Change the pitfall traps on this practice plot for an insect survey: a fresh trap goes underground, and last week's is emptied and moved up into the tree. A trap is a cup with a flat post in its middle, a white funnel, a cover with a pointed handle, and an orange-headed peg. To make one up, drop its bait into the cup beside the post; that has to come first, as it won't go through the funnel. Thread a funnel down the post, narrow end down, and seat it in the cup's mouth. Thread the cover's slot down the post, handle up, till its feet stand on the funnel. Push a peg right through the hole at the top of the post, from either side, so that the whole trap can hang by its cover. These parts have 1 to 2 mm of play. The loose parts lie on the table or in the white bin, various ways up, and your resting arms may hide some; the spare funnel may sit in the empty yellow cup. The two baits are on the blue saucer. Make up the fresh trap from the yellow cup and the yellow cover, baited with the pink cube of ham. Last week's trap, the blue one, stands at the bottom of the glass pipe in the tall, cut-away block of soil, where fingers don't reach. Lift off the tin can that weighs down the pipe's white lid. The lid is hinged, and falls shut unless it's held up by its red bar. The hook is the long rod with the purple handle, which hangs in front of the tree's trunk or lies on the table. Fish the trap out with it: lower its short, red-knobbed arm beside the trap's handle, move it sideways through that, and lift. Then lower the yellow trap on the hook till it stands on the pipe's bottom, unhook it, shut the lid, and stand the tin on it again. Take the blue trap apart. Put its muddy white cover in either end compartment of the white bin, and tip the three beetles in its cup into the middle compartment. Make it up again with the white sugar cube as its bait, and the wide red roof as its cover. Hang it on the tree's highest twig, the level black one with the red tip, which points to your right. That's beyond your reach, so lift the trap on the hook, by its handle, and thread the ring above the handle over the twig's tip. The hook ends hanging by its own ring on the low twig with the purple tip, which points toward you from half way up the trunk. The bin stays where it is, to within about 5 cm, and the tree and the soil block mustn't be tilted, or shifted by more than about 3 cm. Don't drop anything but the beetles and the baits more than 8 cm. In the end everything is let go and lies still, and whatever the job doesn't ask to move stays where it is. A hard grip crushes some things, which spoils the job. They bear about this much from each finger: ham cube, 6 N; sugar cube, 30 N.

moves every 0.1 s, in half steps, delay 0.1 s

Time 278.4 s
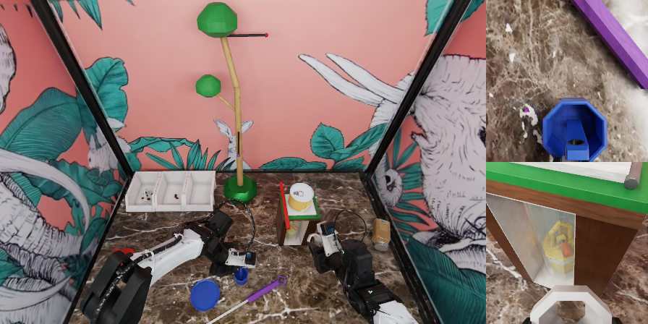C545 R559686344471550582594500533045 L496708329545589492480501402010

L502512497
L499510497
L499510497
L499510497
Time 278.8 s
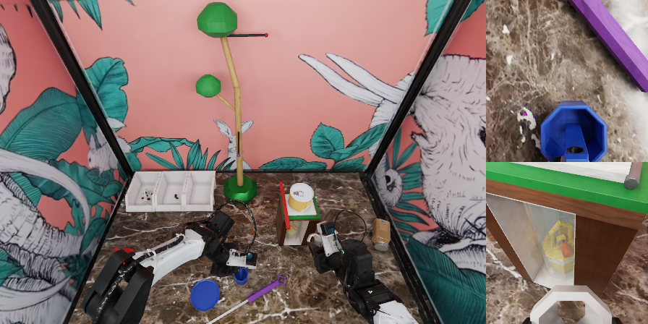C545 R559686344471550582594500533045 L496709329545589491480500402010

L498510495
L498510496
L497506501
L498502503
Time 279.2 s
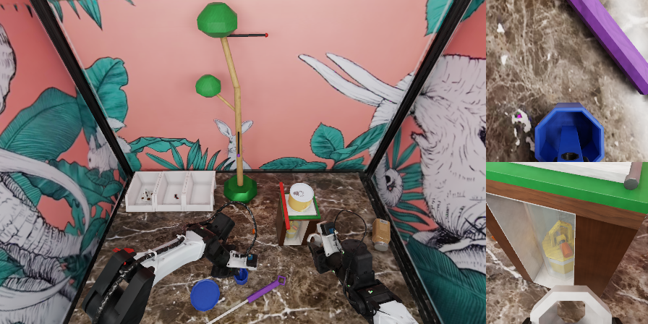C545 R559686344471550582594500533045 L497710328545589491481499402010

hold
hold
hold
hold
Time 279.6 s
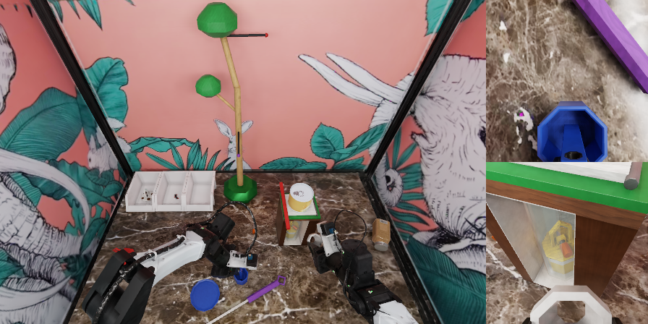C545 R559686344471550582594500533045 L496710328544589492482500402010

L498500499500500500513
L500500500500500500513
L500500500500500500508
hold
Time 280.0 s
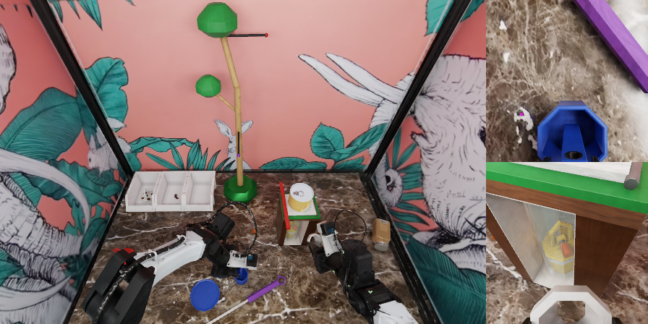C545 R559686344471550582594500533045 L496711328544589492482500402022

R486516469480502491490
R474532437460504482490
R433518411447498479490 L488476500
R409500400443496479490 L476452502499500497500
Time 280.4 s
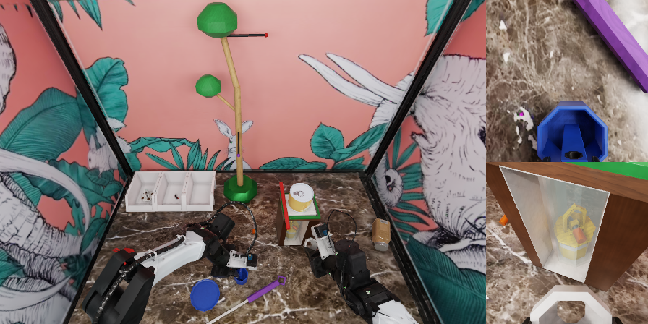C545 R554688339471559576593499536045 L496711328544589492482500402023

R386498412443492475490 L435440509502484492500
R379514425443492470490 L406430520510466487500
R382536449444494466490 L375440518514448480500
R384544466448496466490 L366462509515440478500
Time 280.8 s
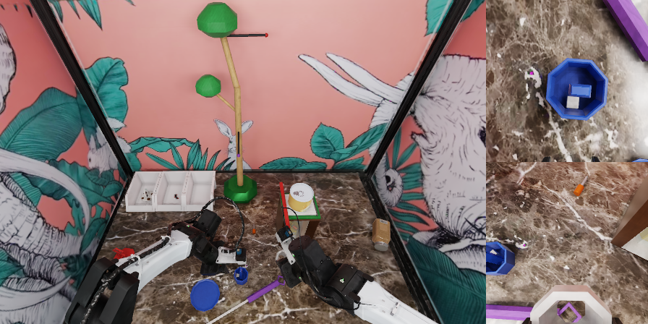C545 R532684329467575557587501549045 L488707330545589496490500401023

R376536492456496473490 L364480501514436476500
R364528505463494479490 L368484498516434477500
R398536502472496484490 L370478502519434474500
R440550491478496485490 L371476505519434474500
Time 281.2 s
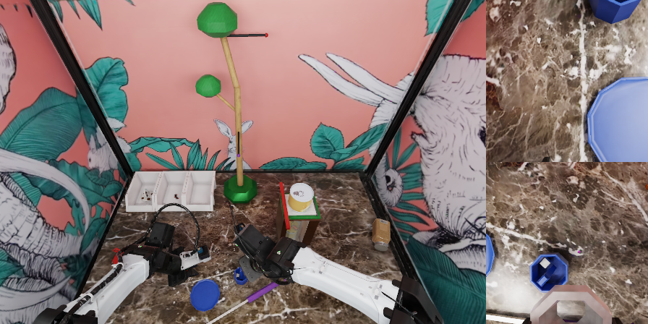C545 R503689329475590536584501555045 L459705328548586520532504405023

R491546479483500486490 L370476507522434473500
R508530482488502489490 L369478504521436475500
R508510486492502493490 L367480503524438479500
R504504489495500497490 L362480504524438482500
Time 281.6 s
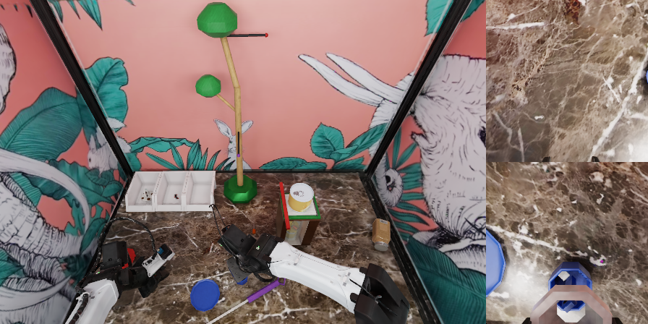C545 R499695329479593530583501556045 L437705327543580542565505425023

R504504489495500497490 L356480510526438487500
R503504490496500495490 L351480519527438490500
R505502491 L360482545522444490500
R503502495 L366482566520450489500
